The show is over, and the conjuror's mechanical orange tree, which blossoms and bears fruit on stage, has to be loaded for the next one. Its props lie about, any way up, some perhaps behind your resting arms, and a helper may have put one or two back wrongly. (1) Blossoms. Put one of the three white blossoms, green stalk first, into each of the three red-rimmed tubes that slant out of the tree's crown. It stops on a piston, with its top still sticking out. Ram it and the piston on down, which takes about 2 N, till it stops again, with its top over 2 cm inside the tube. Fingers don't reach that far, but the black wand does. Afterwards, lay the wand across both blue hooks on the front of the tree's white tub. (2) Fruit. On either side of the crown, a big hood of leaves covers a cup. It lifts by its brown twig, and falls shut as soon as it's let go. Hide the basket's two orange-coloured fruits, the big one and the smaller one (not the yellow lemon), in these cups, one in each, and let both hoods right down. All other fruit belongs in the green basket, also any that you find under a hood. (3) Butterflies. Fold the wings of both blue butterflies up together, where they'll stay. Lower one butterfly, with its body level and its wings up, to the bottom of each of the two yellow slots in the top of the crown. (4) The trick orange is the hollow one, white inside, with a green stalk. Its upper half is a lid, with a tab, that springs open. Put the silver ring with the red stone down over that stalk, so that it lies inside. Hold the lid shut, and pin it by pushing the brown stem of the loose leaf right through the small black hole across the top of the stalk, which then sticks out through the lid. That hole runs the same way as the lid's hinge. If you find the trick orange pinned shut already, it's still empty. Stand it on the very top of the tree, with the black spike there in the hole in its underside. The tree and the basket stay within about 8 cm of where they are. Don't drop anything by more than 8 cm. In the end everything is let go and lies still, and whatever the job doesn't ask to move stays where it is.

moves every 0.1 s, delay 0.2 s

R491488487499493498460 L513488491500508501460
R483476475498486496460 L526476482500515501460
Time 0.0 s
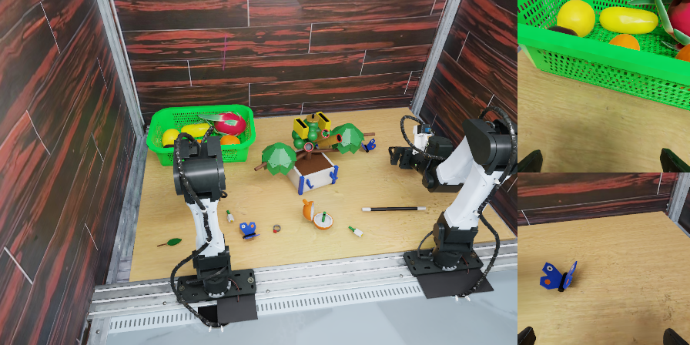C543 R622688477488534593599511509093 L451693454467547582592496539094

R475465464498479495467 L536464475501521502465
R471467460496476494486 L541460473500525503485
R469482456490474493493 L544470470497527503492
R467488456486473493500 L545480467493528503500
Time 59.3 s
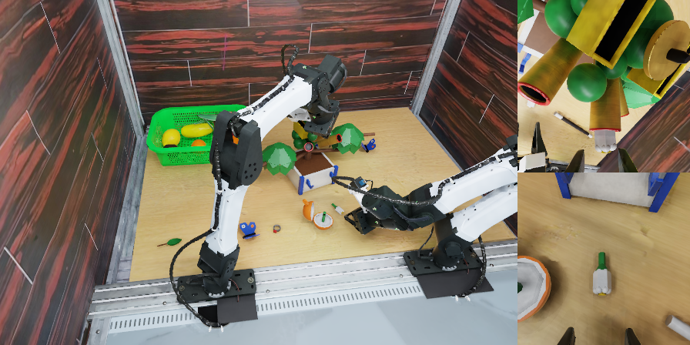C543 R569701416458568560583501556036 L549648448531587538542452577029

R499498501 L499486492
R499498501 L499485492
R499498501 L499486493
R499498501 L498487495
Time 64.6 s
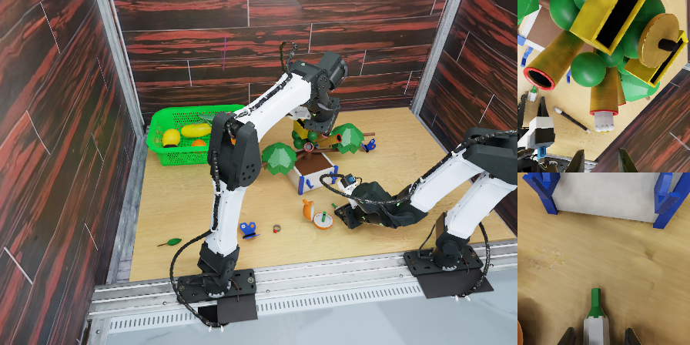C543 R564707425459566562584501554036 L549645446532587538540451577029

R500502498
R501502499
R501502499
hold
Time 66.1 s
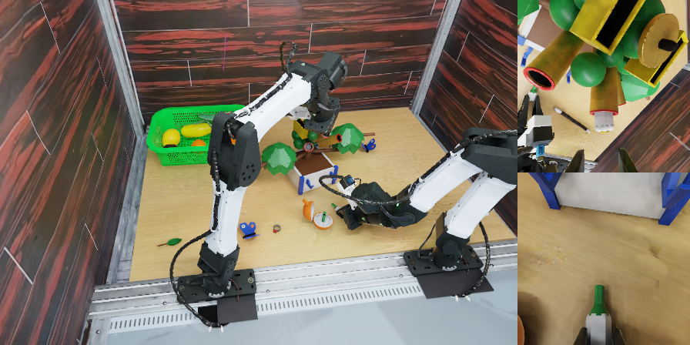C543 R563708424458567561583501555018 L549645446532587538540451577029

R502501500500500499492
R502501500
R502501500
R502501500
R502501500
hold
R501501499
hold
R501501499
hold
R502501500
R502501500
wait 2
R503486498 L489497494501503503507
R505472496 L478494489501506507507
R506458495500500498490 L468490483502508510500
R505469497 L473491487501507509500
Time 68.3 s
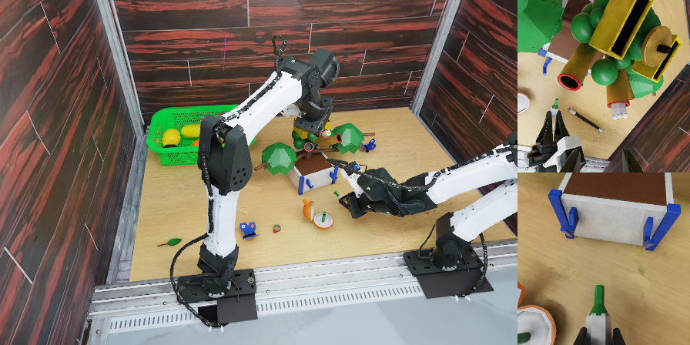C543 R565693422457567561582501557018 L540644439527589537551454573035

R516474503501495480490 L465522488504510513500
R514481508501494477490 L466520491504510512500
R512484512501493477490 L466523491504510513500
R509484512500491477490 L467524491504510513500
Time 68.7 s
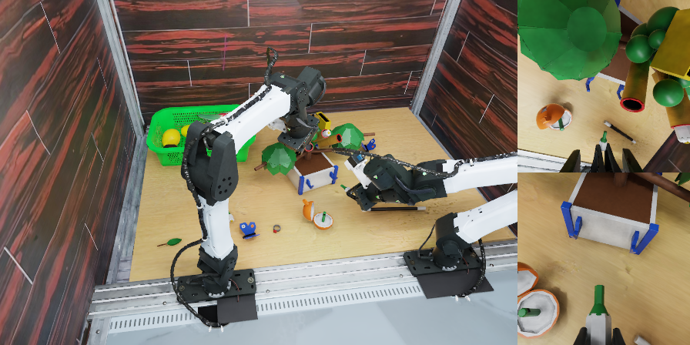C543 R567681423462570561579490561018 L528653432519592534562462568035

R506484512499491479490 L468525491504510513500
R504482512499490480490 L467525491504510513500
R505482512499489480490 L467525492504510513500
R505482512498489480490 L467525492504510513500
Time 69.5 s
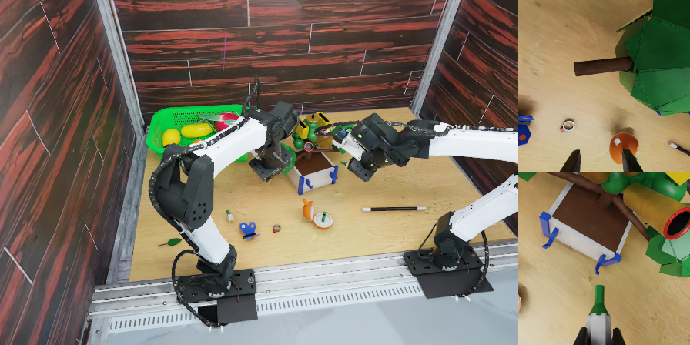C543 R567666434478579557560465572018 L508670422504593535580476555035

R509485511495488481490 L468528492503509514500
R510486511494488481490 L469528492503509514500
R511487510494488482490 L468527493503509514500
R511487509494488481490 L467528493503510514500
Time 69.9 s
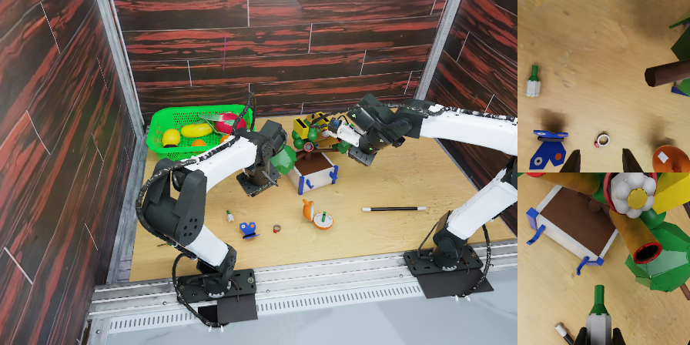C543 R567659440485583554547458577018 L499680417497593536586484548035

R512488509493488482490 L468527493503510514500
R511489509493488482490 L469526492503510513500
R511492507493489484490 L473522494502509512500
R510495504493491485490 L476519496502508511500
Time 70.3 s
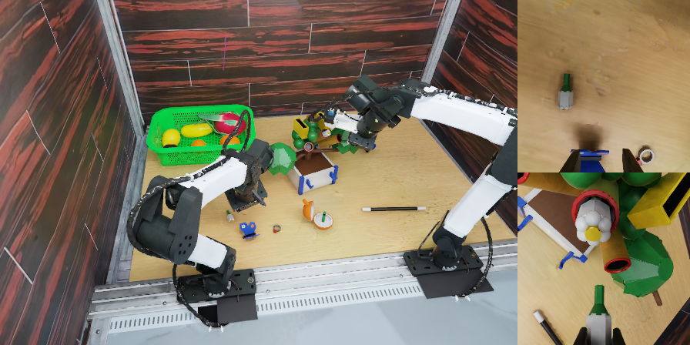C543 R568653446492586551533454583018 L489690412490592539591492541035

R509497502494492487490 L480516498502507510500
R509498501494494489490 L483513498501506509500
R509500498495496491490 L488507500501504507500
R505504498496497493490 L492503502500503506500
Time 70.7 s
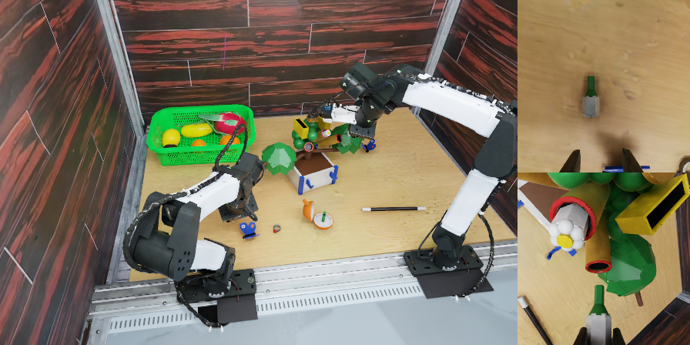C543 R569650450497588548521454586018 L483696409487590541594498535035

R503507499496498495490 L494502503500502505500
R500509501497499496490 L494502502499501504500
R499508502497499497490 L494502501499500504500
R498507502498500498490 L494503500499500504500
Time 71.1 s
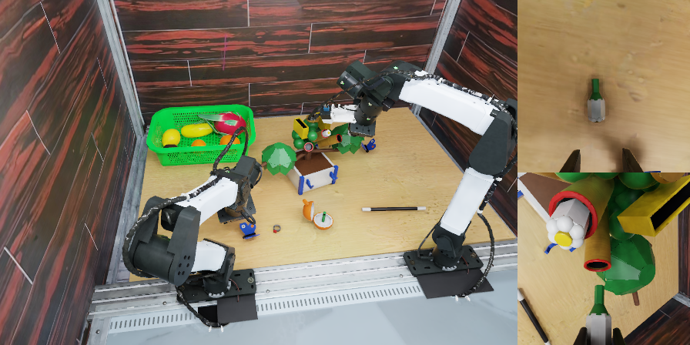C543 R569651450500589546517455587018 L483696410486589543595499532035

R497506503 L495503500499500504500
R497504503 L495503499499500504500
R498503503 L495502499499500504500
R499501501 L495503499499500504500
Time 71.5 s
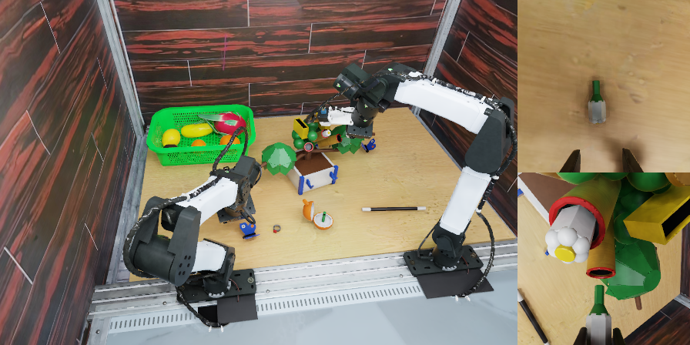C543 R568653451501589545516455588018 L482696410486589543595499533035

L495502499498500504500
L495503499498500503500
L495502499498500503500
L496502499498500503500
L496502499498500503500
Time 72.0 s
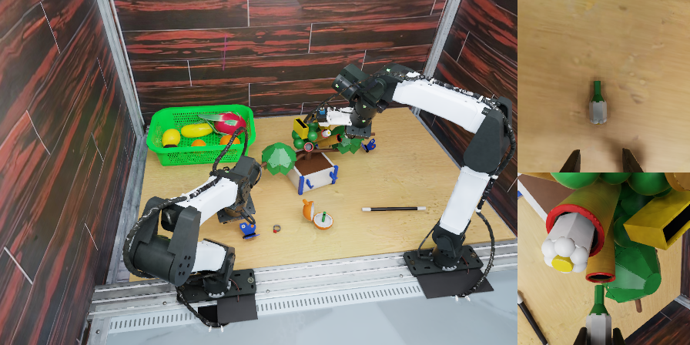C543 R567653451501589545516455588018 L482696410486589543595500533035

R502502499 L496502499498500503500
R502502499 L496502499498500503500
R502502499 L496502499498500503500
R502502499 L496502500499500503500
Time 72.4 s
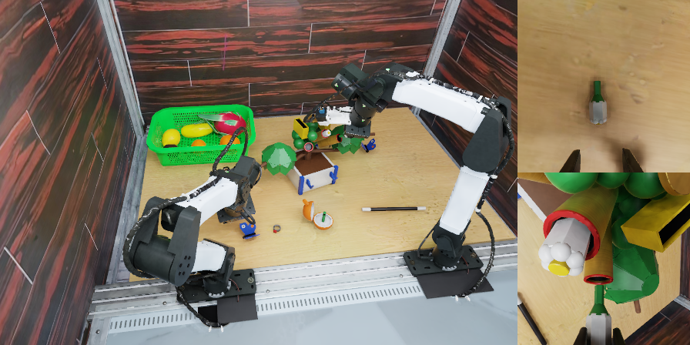C543 R567653452500589545516455588018 L482696410485589543595500532035

R502501499 L496501500
R502501499 L497501500
R502501499 L498500500
R503501498
R503501498
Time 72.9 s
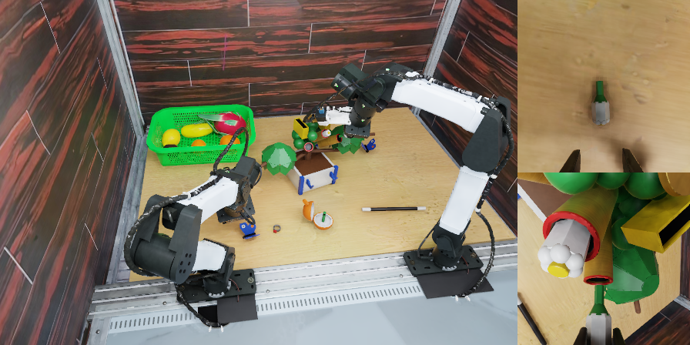C543 R567653452500589545516455588018 L481696410484589542595502532035

R503501498
R503501498
R503501498
R502501499
R502501499
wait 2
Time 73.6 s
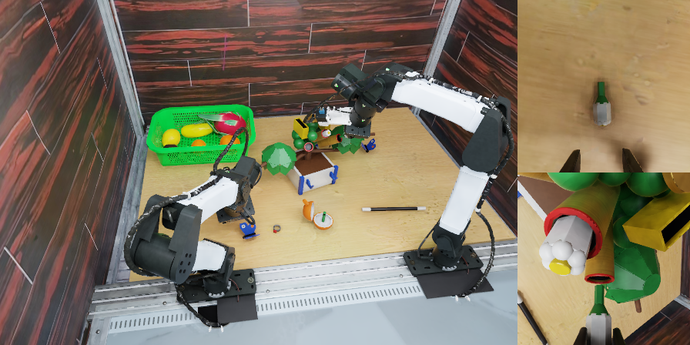C543 R567653452501589545516456588018 L481696410483589542595502533035

hold
R497504502
R494508505500499501490
R491510507
R490511509500498502490
R490512508500498502490
R493510506
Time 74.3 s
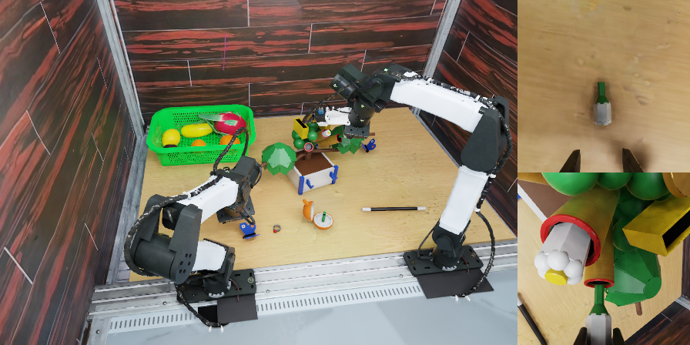C543 R566654453500590544516456588018 L481696410483589542594502533035

R493510505
R493511505501499502490
R492512506
R492512506
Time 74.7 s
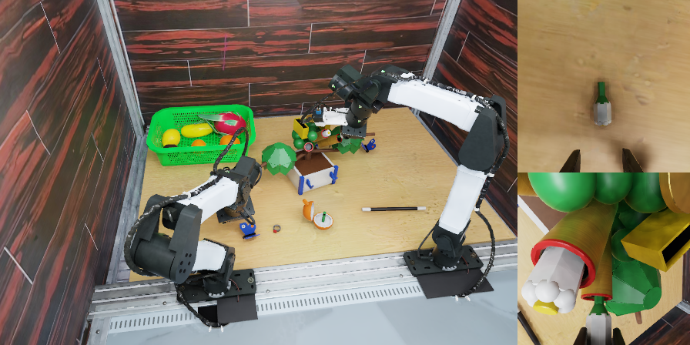C543 R564656454498589545517456588018 L481696410483589542594502533035

R493508505
R495507504
R497506503
R497505502
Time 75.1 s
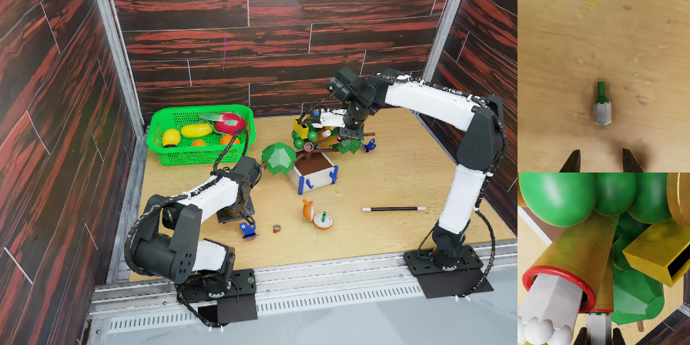C543 R563658455498589545517456588018 L481696410483589542594502533035

R497505502
R497505502
R497505502
R497505502
R497504502
R497503502
R498502502
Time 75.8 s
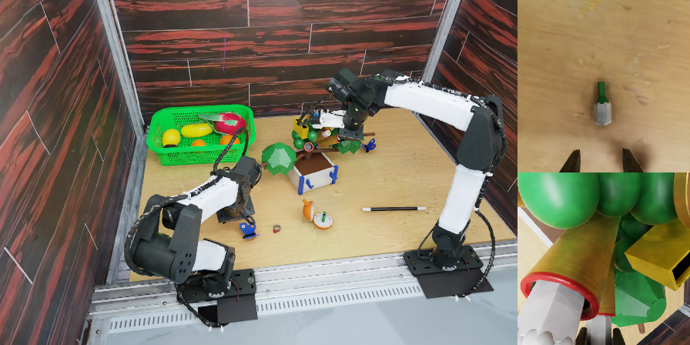C543 R563658455498589545517456588018 L481696410483589542594502533035

R498501501
hold
hold
hold
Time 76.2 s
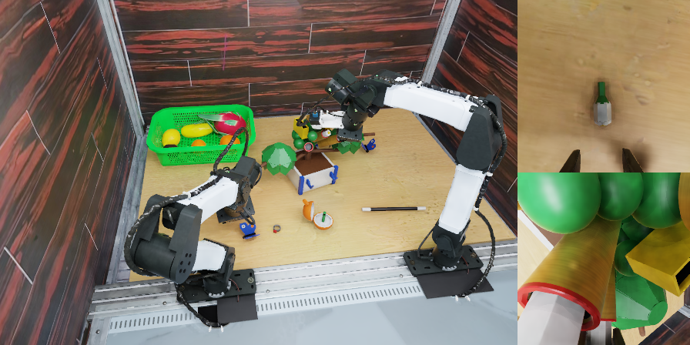C543 R563659455497589545516456588018 L481696410483589542594502533035

R499500500500499501514 L498511505
R499500500500499501514 L497519508
R499499500500500501511 L497523512
R504495496 L501517514502501498500
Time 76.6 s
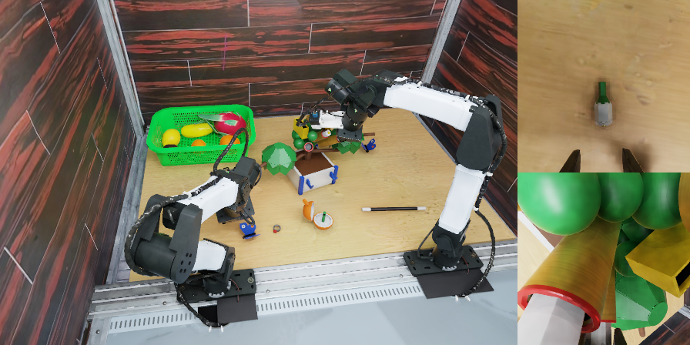C543 R562659456496589545516456588030 L480699410482590541594504533035

R506491493 L505508517505501497500
R508488491 L506503517506502496500
R509486490 L506503514505501496500
R509483490 L505504511504501496500
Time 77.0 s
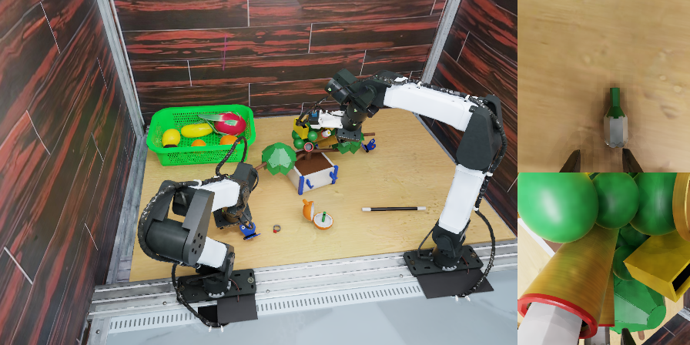C543 R562659456496589545516456588030 L478705412480590539594507533035

R509480490 L505504509503501496500
R509477490 L505504509503501496500
R509476490 L505504508503501497500
R509479491 L505502508503501497500
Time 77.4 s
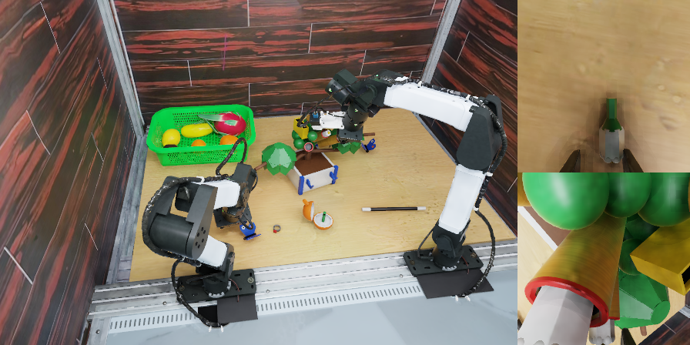C543 R563658455498590544516457589030 L478707413480590540594506533035

R508482492 L505502505502501497500
R507485493 L504502504501501497500
R506486494 L504501502501501497500
R505485494 L504501502
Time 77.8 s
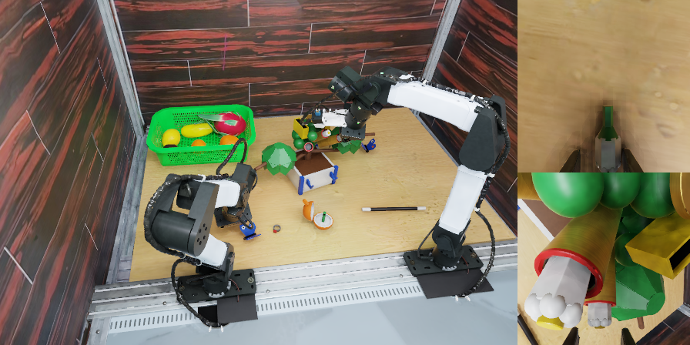C543 R564657454497590544516457589030 L478707414481589542594505533035

R505485494 L504502502
R505485494 L504501502
R505486494 L504502502500500497500
R505486494 L504502501500500497500
R504487495 L504502501500500497500
R503489496 L504501501500500497500
